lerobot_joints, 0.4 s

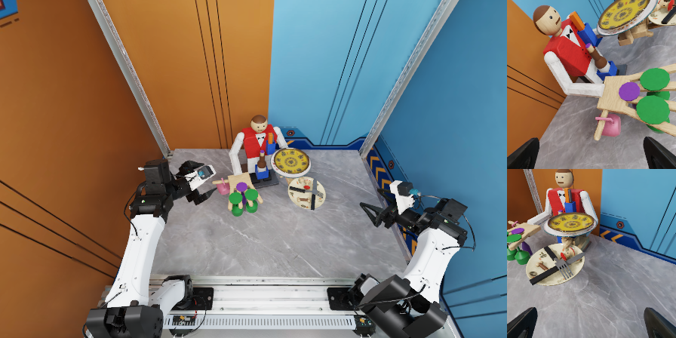R joints -47 59 56 -58 -74 -61, 250 -337 287, 79 56 -24, 57 -82 0, 94. L joints 4 62 64 -34 39 57, 321 221 312, 70 -58 -43, -71 -47 -52, 93. Camera -123 55 885, 64 1 -77, 0 -100 -1
{"right_j1.pos": -47.3, "right_j2.pos": 59.1, "right_j3.pos": 55.7, "right_j4.pos": -57.6, "right_j5.pos": -74.1, "right_j6.pos": -60.9, "right_grip.pos": 99, "left_j1.pos": 3.8, "left_j2.pos": 61.7, "left_j3.pos": 63.6, "left_j4.pos": -34.4, "left_j5.pos": 38.5, "left_j6.pos": 57.1, "left_grip.pos": 99}

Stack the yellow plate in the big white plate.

{"right_j1.pos": -47.3, "right_j2.pos": 59.1, "right_j3.pos": 55.7, "right_j4.pos": -57.6, "right_j5.pos": -74.1, "right_j6.pos": -60.9, "right_grip.pos": 100, "left_j1.pos": 19.9, "left_j2.pos": 58.4, "left_j3.pos": 58.4, "left_j4.pos": -39.5, "left_j5.pos": 53.5, "left_j6.pos": 53.1, "left_grip.pos": 100}
